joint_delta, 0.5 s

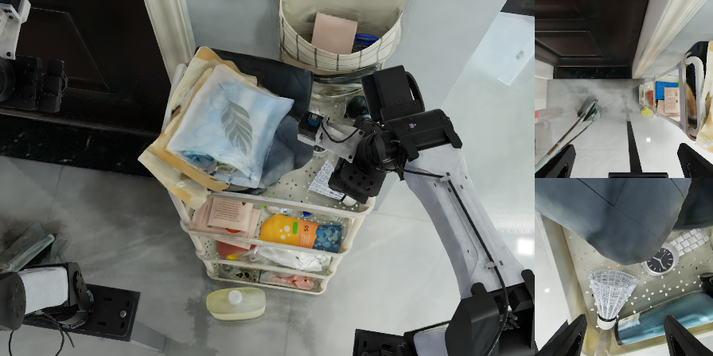R joints 24 87 72 -60 -15 -49, 271 -119 374, 11 35 -93, 97 -26 2, 73. L joints 13 76 98 -85 6 12, 268 336 530, 46 1 -89, 1 -100 -1, 95. Camera -78 -53 1299, 32 5 -95, 16 -99 0

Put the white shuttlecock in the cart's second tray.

R479550536456438337499
